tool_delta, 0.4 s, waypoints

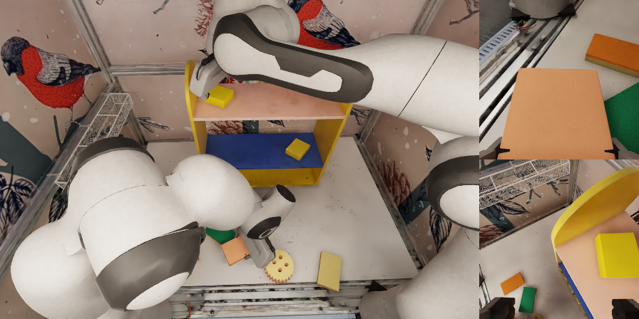R -71 352 552, -30 94 16, 49 0 87, 77. L -1 812 288, -44 87 -22, -45 0 89, 58. Camera 894, -1 77 64, 100 1 0

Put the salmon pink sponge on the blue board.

R500500500500500500501 L471534484490482543497
